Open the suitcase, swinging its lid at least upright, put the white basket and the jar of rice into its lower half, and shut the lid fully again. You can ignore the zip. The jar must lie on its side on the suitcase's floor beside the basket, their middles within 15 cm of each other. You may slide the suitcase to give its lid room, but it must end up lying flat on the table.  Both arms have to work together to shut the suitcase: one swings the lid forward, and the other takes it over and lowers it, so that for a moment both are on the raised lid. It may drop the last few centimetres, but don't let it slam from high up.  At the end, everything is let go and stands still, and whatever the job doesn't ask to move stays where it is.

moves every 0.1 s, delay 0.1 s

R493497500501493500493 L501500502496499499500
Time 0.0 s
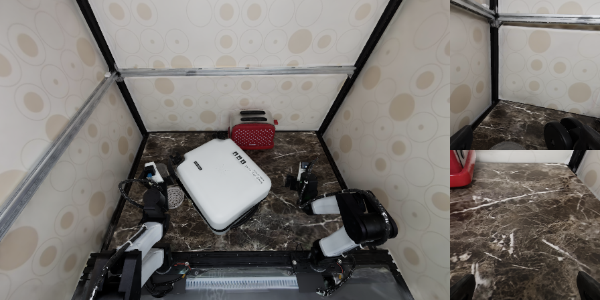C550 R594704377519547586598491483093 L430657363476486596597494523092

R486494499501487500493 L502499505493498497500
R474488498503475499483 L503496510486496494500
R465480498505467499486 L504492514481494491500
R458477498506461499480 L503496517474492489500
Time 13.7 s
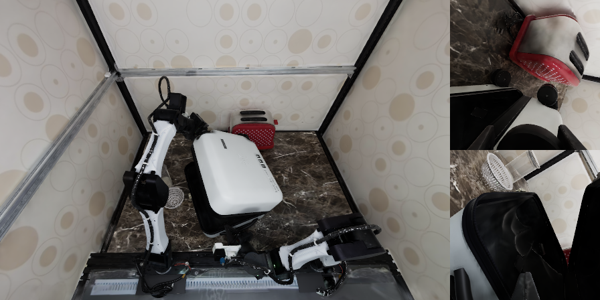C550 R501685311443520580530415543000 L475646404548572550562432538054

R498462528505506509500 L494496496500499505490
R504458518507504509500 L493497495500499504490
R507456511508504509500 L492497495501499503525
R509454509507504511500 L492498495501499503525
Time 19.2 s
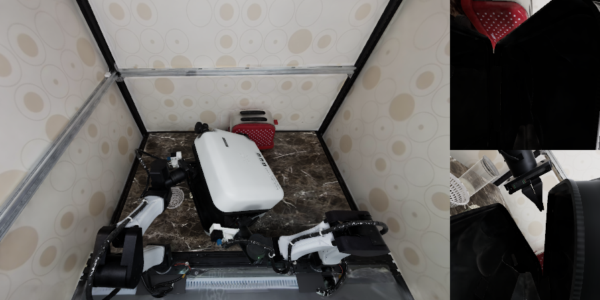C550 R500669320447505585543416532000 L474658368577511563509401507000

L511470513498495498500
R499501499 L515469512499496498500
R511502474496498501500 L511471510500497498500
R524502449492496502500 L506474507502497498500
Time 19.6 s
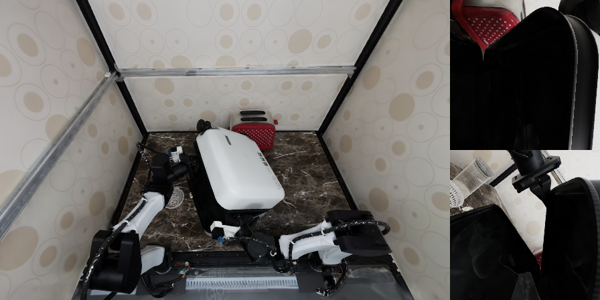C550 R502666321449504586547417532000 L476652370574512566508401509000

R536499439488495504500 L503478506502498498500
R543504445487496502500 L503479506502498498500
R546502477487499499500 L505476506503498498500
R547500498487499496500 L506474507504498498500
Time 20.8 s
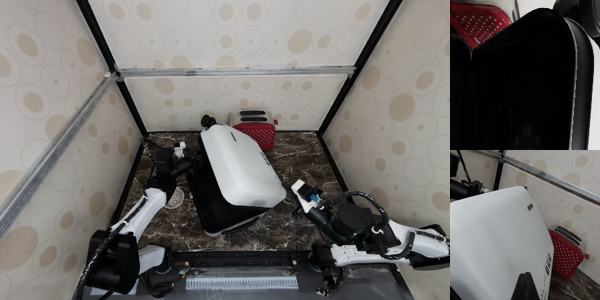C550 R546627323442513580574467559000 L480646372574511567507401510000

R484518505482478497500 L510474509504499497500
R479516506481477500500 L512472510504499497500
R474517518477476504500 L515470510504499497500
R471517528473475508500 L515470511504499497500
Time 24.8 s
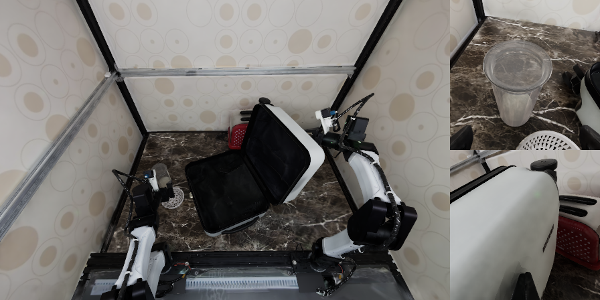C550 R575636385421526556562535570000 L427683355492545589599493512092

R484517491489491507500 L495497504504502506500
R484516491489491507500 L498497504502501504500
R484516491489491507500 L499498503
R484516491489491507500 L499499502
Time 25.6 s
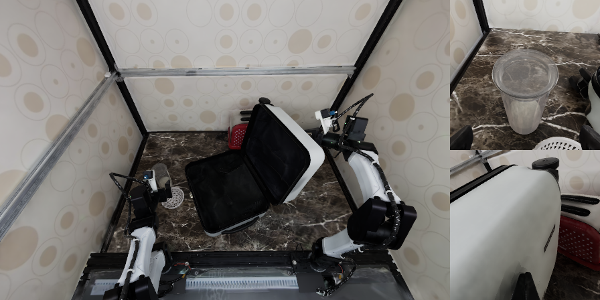C550 R575636385420526555561536571000 L425682355491541591600500510092

R486515492490492506500 L499501501
R486515492490492506500
R486515492490493505500 L498501501
R487514492491493505500 L498501501
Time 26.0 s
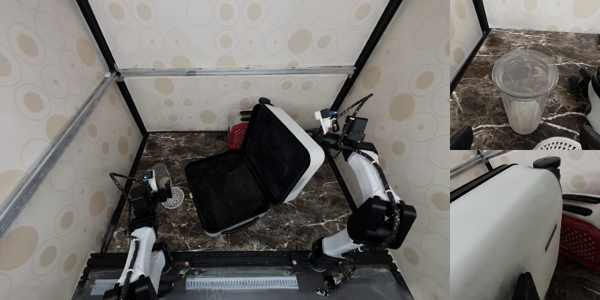C550 R574637385420526554560537571000 L425682355491540591600500510092

R487514492491493505500 L498501501
R487514492491493505500
R487514492491493505500
R487514492491493505500
R487514492491493505500
R488512493492494504500
R489508493494495503500
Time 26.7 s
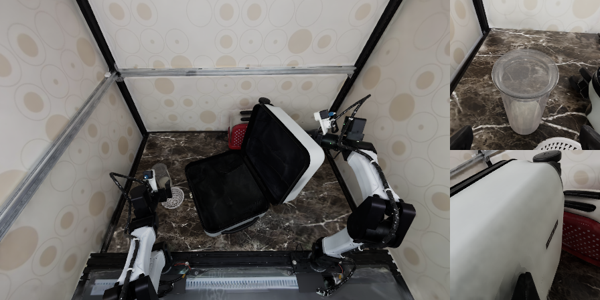C550 R574639384419526552558540571000 L425682356491541591600500510092

R489505494496495503500
R490504494497495503500
R490503494497496503500
R490503494497496503500
R490504494497495503500
R490504494497495503500
R490504494497496503500 L498503507500499500500
R490504494497496503500 L495507513501498501500
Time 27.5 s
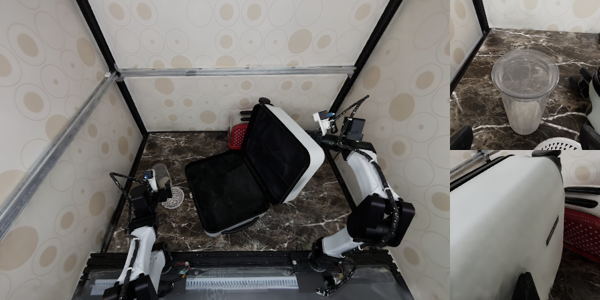C550 R574639384418527551558542570000 L425682356491541591600500510092

R490503494497496503500 L492512524502497501500
R490503494497495503500 L492512531504497502500
R490503494497495502500 L493509537507498502500
R490503494497496503500 L494504540510498502500
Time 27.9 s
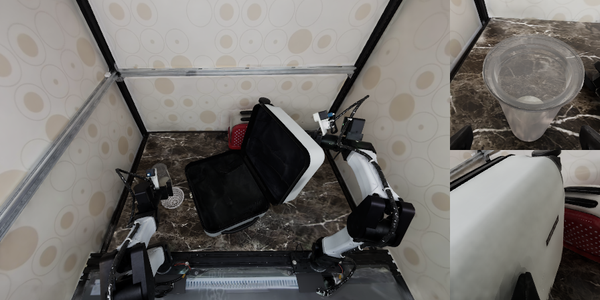C550 R574639384418527551558542570000 L423692362490547588599501511092

R490503494497496503500 L494491536513498502500
R490502495497496503500 L495482531514499501500
R490502495498496503500 L495474524513499501493
R490502495498496502500 L497476518511499500493
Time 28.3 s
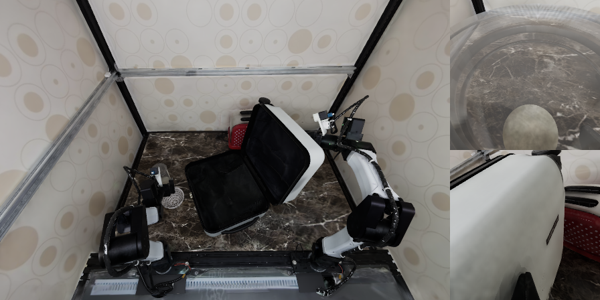C550 R574640384418527551558542570000 L422698369488544589599502512091

R490502494498496502500 L499483512507499499461
R490502495498496503500 L499490509504499499465
R490502494497496503500 L499493508503499499481
R490502495497496503500 L499493508502500499486
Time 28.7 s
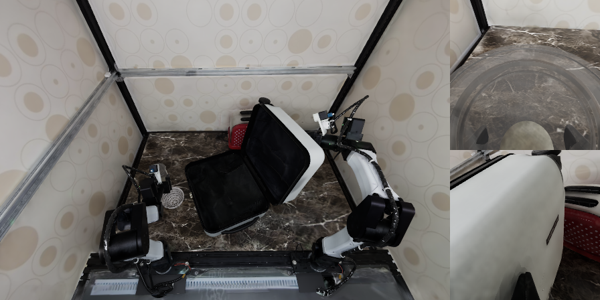C550 R574640384418527551558542570000 L422694372488539591599502512065

R490502495498496502500 L500487505501500499486
R490502495498496502500 L500480503500501500486
R490502494498496503500 L502462497497504501490
R490502494497496503500 L503444493496506503490
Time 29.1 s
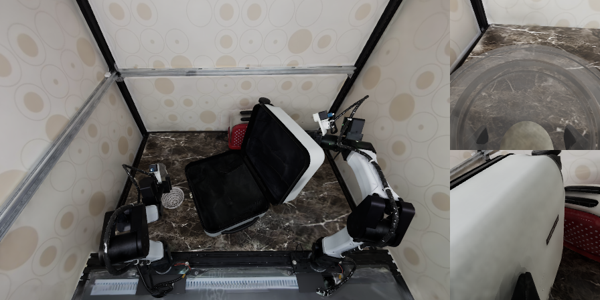C550 R574640384418527551558542570000 L422694371488542590599502512065

R490502495497496503500 L509428490494509505490
R490502494498496502500 L513424487491511506490
R490502494498496502500 L530441480481516509490
R490502494498496503500 L544461473471519511490
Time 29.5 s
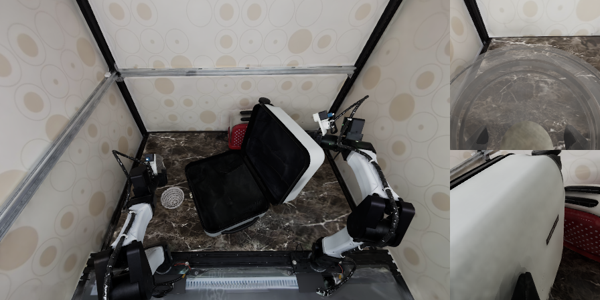C550 R574640384418527551558542570000 L423673369491545589599508506065

R490502495497496503500 L559481468463521514490
R490502494497496503500 L563492463460521516490
R490502494498496502500 L561499461458519519490
R490502494498496502500 L557502459458518521490
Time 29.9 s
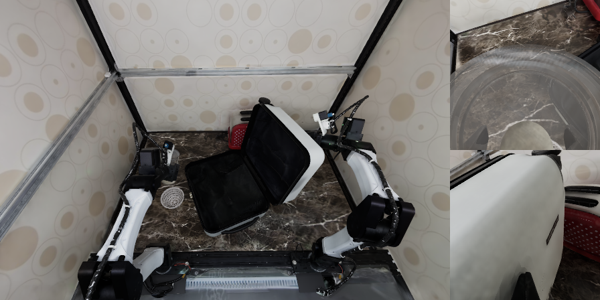C550 R574640384418527551558542570000 L444663364505570571595518476065

R490502494497496503500 L556503458460516522490
R490502494497496503500 L556504457461515522490
R490502494497496503500 L556511456464513522490
R490502495497496503500 L556517456466511521490
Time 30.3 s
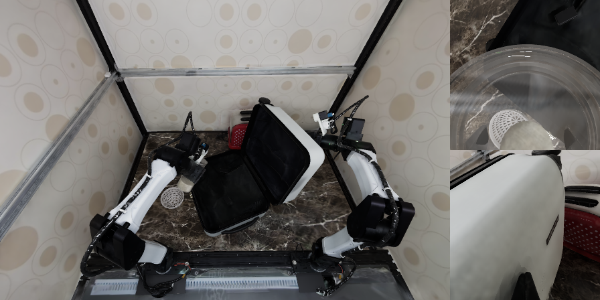C550 R574640384418527551558542570000 L470665356502593537580521443065

R490502495498496503500 L552524457469509520490
R490502494498496502500 L549527460471508519490
R490502494498496502500 L540535465474506517490
R490502494498496503500 L533541469475506515490
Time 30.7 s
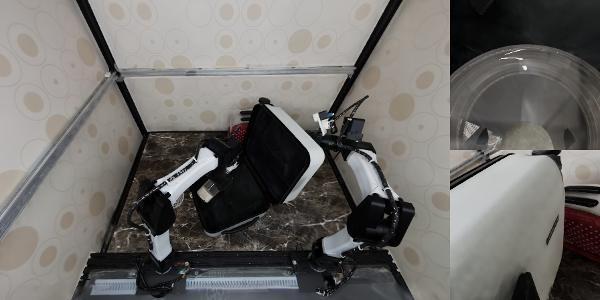C550 R574640384418527551558542570000 L494676348489599510565515425065

R490502495497496503500 L517548474478505514490
R490502495497496503500 L507550479480505513490
R490502494498496502500 L498545485483504511490
R490502494498496502500 L494541488486504509490
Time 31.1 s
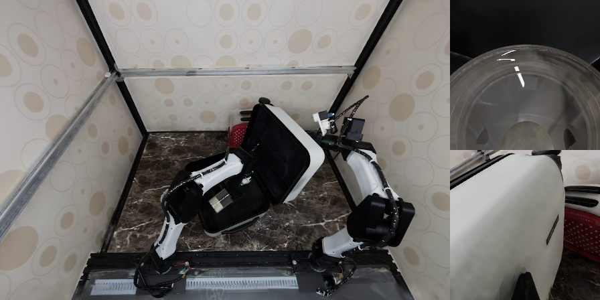C550 R574640384418527551558542570000 L505694344479597493558507419065

R490502494497496503500 L492534488487504508490
R490502494497496503500 L491527488488503507490
R490502494497496503500 L491516488490503506490
R490502495498496502500 L490512489491502506490
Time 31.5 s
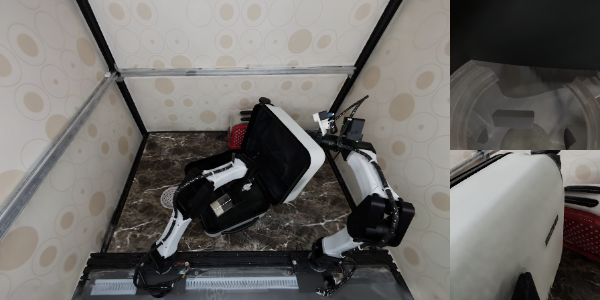C550 R574640384418527551557542570000 L506706343475596487554503416065

R491502495498496502500 L490510489492501506490
R491502495498496502500 L490510490493500506490
R491502495497496502500 L489508490493499506522
R490502495497496502500 L489507490494499506522
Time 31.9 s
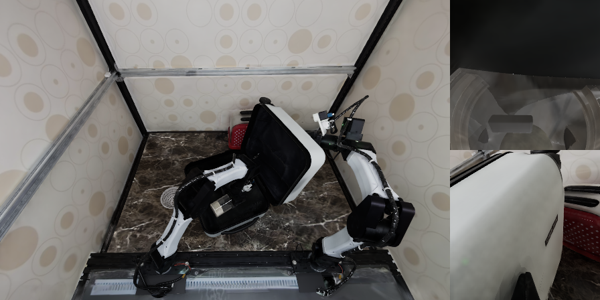C550 R574640384418527551557542570000 L506707343474596486553501415068

R491502495498496502500 L489505490494499506516
R491502495498496502500 L488502489493499507500
R491502495498496502500 L488486489495499504500
R491502495498496502500 L488471489496499502500
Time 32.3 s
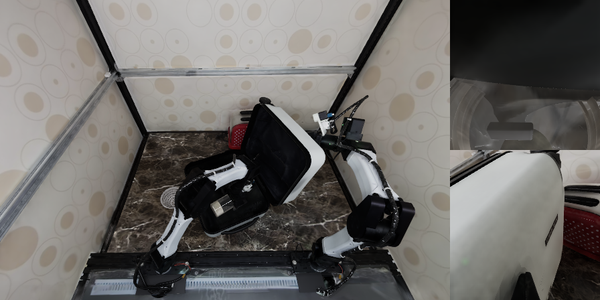C550 R574640384418527551557542570000 L506708343475596486552501415086

R491502495498496502500 L484446488500499497500
R491502495498496502500 L479421487505498492500
R491502495498496502500 L462423484512495487490
R493502496498497502500 L446440479516493487490
R495501497498497502500 L431469475517491488484
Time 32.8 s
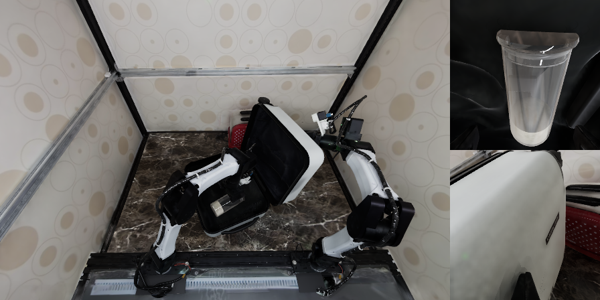C550 R572640384417527549556543571000 L501689342487599497554505416079

R497501497498498502500 L433486482520490487489
R498501497498498502500 L435493489524490485484
R498500497 L436491493527490483490
R498500498 L436494495529491482486
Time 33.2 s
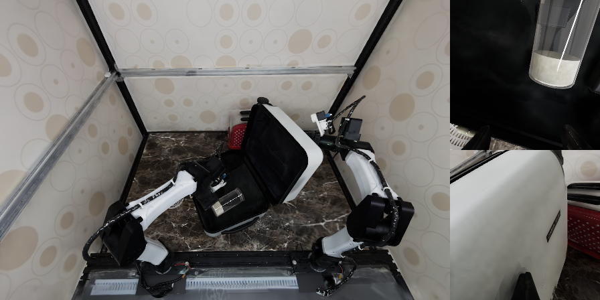C550 R572640383417527549556544571000 L477684334502599517565512425059

R498500498 L437498496530492482491
R498499498 L448509497525495485493
R498500498 L461515498520499488500
R498499498 L478517501515504490500
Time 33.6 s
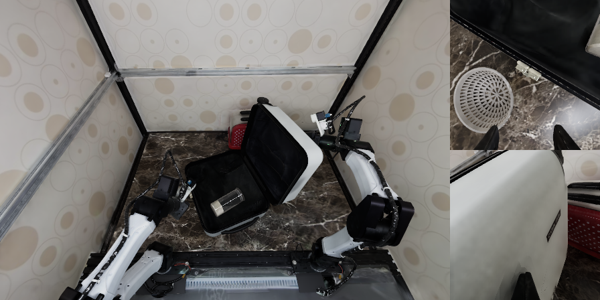C550 R572640383417527548555544571000 L454685331512587548579521443046

R498499498 L486519501511506491500
R498499498 L495514502509508492500
R498500498 L499509502509508493500
R498499498 L504504502507508494500
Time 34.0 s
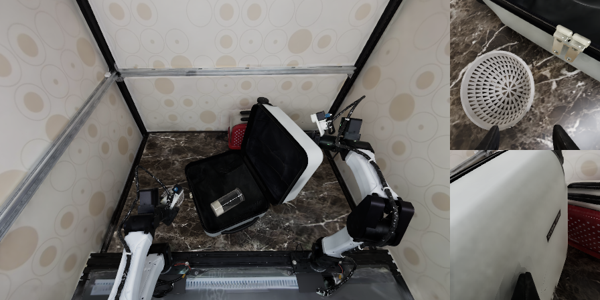C550 R572640383417527548555544571000 L445692331515580557583521448046

R498499498 L505502500506507495500
R499499498 L507499500504506496500
R499499498 L507499499502505497500
R499500498 L507499498501504497500
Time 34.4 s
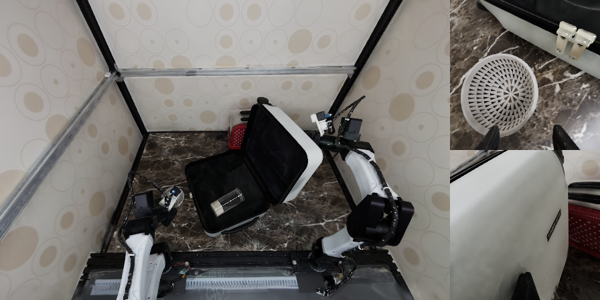C550 R572640383416527548555544571000 L444693332519577561581523446046

L506500497500503497500
L506500497499502497500
L506500497499502497500
L505500497499501497500
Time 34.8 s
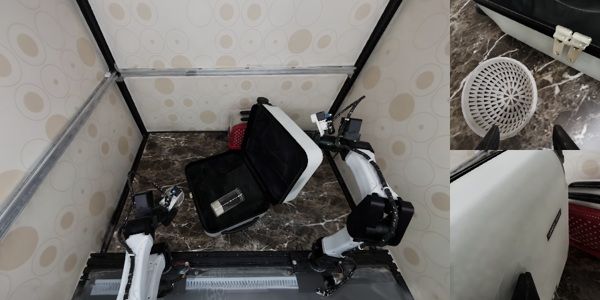C550 R572640383416527548555545571000 L444693332520576562580524445046

L505500497499501497500
L505500497499501497500
L505501496499501497500
L505501496499501497500
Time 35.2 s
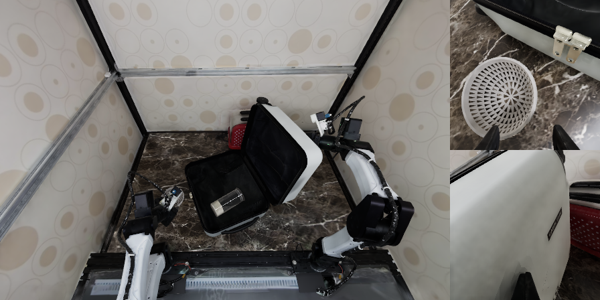C550 R571640383416526547554545571000 L444693332520576562580524445046

L505500497499501497500
L505501497499501497500
L505501496499501497500
L505501496499501497500
L505501496499501497500
L505501496499501497500
L505501496499501497500
L505501496499501497500
L504502496498501497500
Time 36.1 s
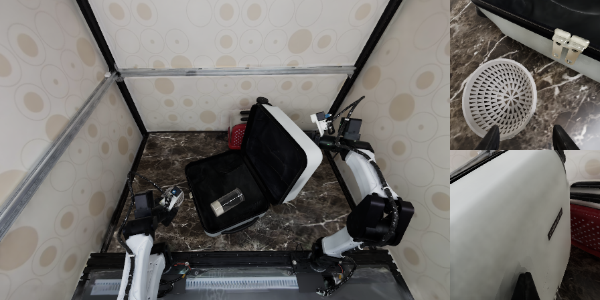C550 R571640383416526547554545571000 L444693332521575562580524445046

L503502497498501498500
L502503497498500498500
L501503497
L501503497
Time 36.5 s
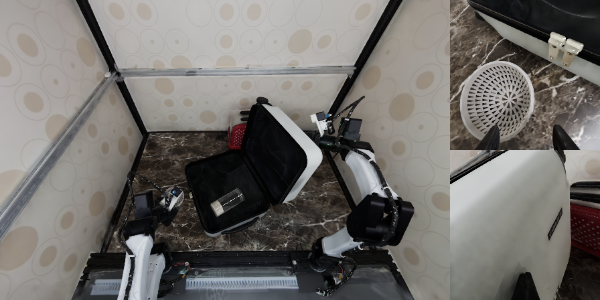C550 R571640383416526547554545571000 L445692332522575562580523444046

L501503497
L501502497
L499508500497499501500
L498514504497498502500
L500523510497497503500
L502527517498497503500
L504527522501497502500
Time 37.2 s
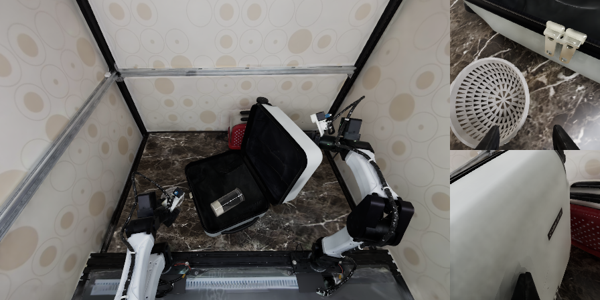C550 R571640383416526547554545571000 L447698333523577559579521442046

L503523527503496501500
L501514525505496501500
L500506523506496501500
L498498518506496501490
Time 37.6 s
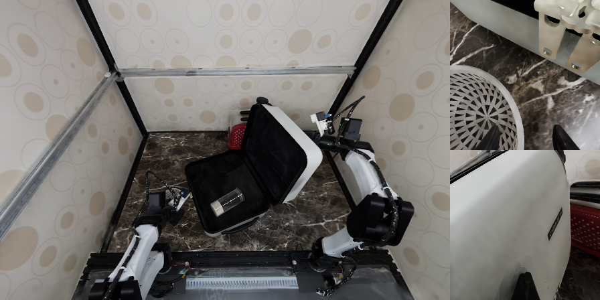C550 R571640383416526547554545571000 L449708337523580556578519441046

L498497513505497501490
L497497509503497501460
L497500505502497501464
L497501503501498501485
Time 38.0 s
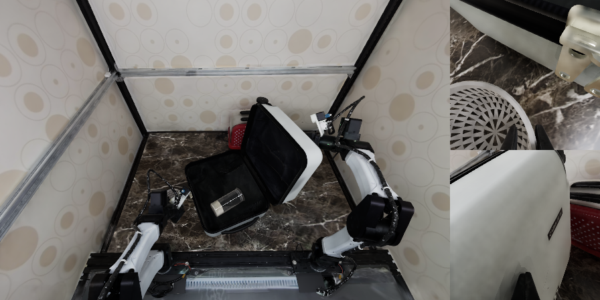C550 R571640383416526547554545571000 L449707340522577560579522443011

L498503501499498500494
L499494501499499500494
L499483501499499500494
L500457501499500500494
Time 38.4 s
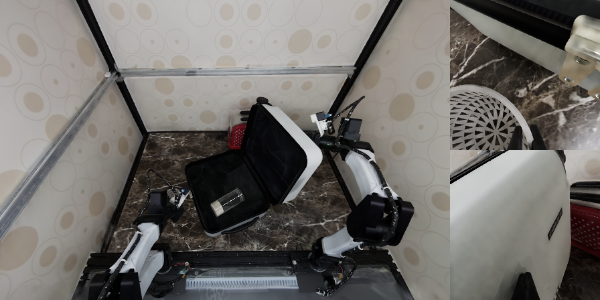C550 R571640383416526547554545571000 L449707340522576561579522443007

L501434501499501499494
L511421504500503499494
L521426501497506498494
L540450502493509499494
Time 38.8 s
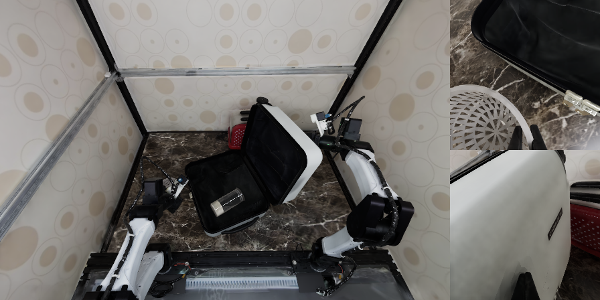C550 R571640383416526547554545571000 L451685344524572565578525442007

L552464507492509500494
L561483515492508501494
L561488522494506501494
L559493528498504501494
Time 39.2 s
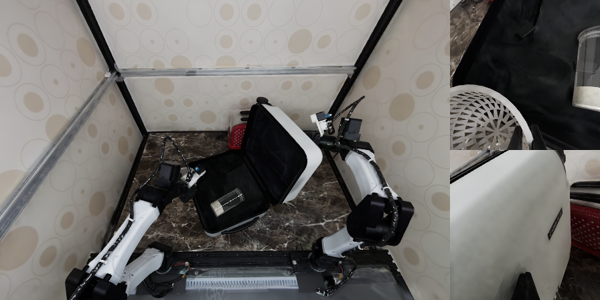C550 R571640383416526547553545571000 L471674346536577553566520427007

L561492534502504500494
L553505534505503499494
L545521531506502498494
L526537523506499498494
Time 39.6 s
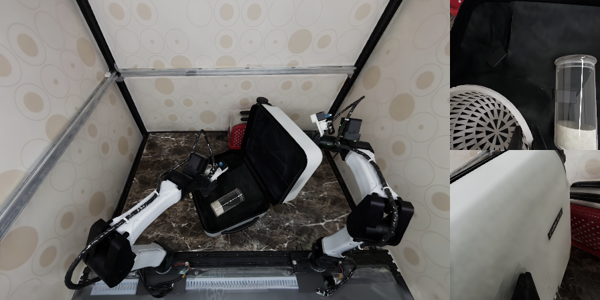C550 R571640383416526547553545571000 L490678353539580546557518420007

L514547518505498498494
L506546513505497499494
L506539514506497498494
L506526515507497497494
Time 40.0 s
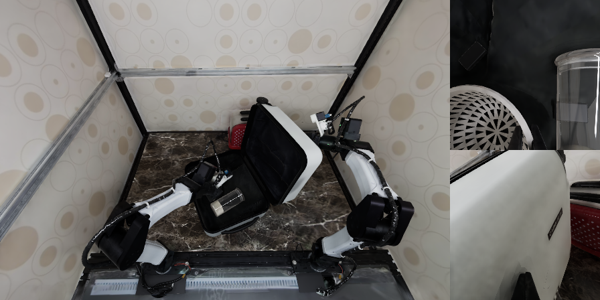C550 R571640383416526547553545571000 L494695354539581544556517419007

L506519515507497497494
L505511514506498497494
L504507512505498498494
L503503510504498499494
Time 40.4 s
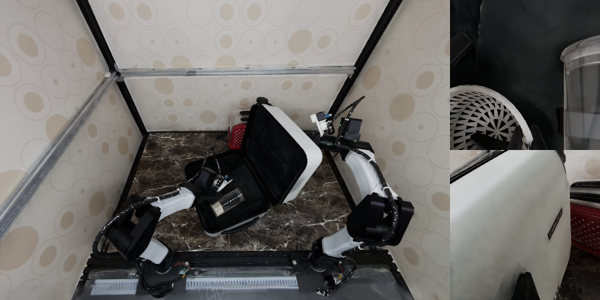C550 R571640383416526547553545571000 L495703355540579547557518420007

L502501508503498499494
L501501506502498500494
L500502504
L499503504
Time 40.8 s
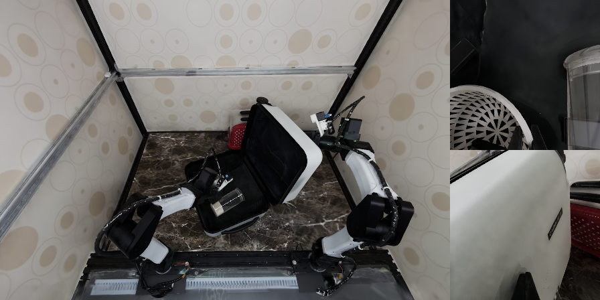C550 R571640383416526547553545571000 L495703357541577548557520420007

L499503503
L499503503
L499503503
L499503503
L499503503
L499503503
L499502502
hold
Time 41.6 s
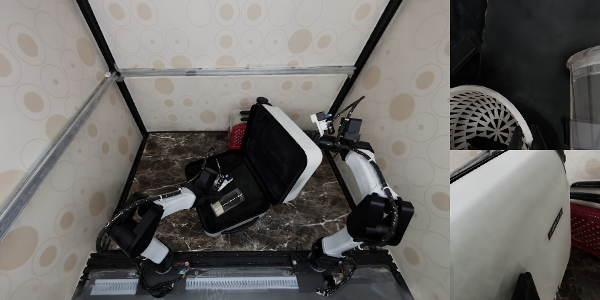C550 R571640383416526547554545571000 L495703357540577549558520421007

hold
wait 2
L500500501500499500517
L500499500500500500516
L500499500500500500513
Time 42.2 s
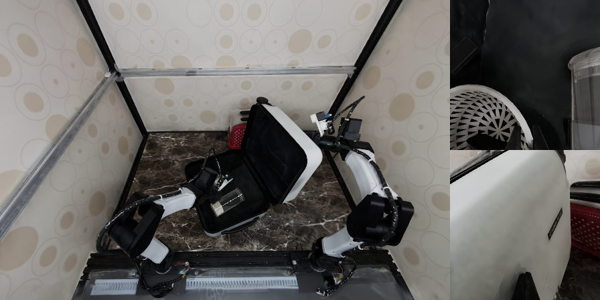C550 R571640383416526547554545571000 L495703357540577549558520421015

L500498500
L497485496
L494472493
L490447490498498496500
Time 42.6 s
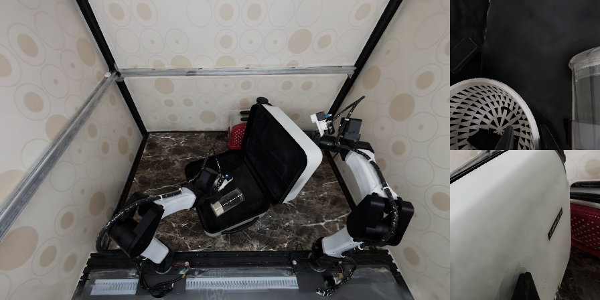C550 R571640383416526547554545571000 L495703357540578549558520421022

L489425490497496491500
L494423498491492480500
L496435502484489472500
L500455504478488467493
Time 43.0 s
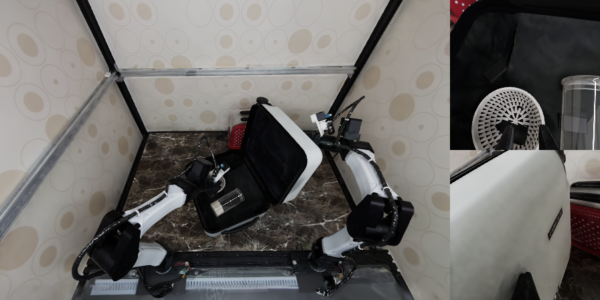C550 R571640383416526547554545571000 L493681358546571553565513425022

L505463503475489464493
L510459505476489461493
L512454509478488459500
L513450512479488458500
